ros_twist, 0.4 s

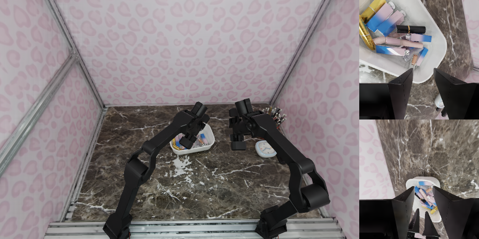R 383 -194 193, 48 14 -86, -87 1 -49, 31. L 415 -44 136, 37 -30 -88, 68 -56 47, 35. Camera -112 56 884, 64 -1 -77, -2 -100 0

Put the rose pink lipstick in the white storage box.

right_twist: {linear: {x: 0.000, y: 0.000, z: 0.000}, angular: {x: 0.00, y: 0.00, z: 0.00}}
right_gripper: {position: 0.031}
left_twist: {linear: {x: -0.161, y: 0.130, z: 0.101}, angular: {x: -0.02, y: -0.04, z: 0.00}}
left_gripper: {position: 0.036}
